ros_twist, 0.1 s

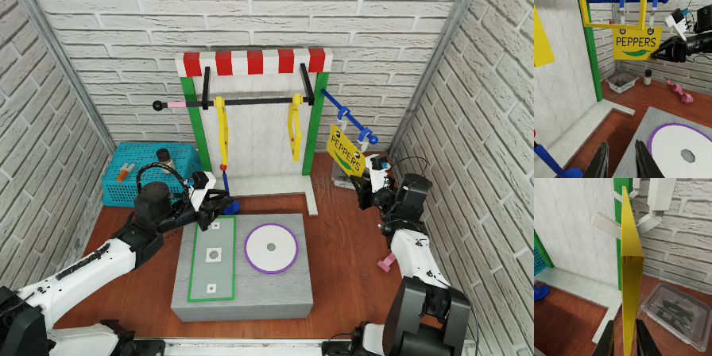R 411 -316 249, 87 43 -25, 44 -90 1, 19. L 319 45 277, 52 -83 -17, -85 -53 1, 23. Camera -115 -57 903, 62 0 -78, 0 -100 1

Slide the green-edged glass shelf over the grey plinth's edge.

right_twist: {linear: {x: -0.009, y: -0.005, z: 0.004}, angular: {x: 0.00, y: 0.00, z: 0.00}}
right_gripper: {position: 0.020}
left_twist: {linear: {x: 0.000, y: 0.000, z: 0.000}, angular: {x: 0.00, y: 0.00, z: 0.00}}
left_gripper: {position: 0.023}
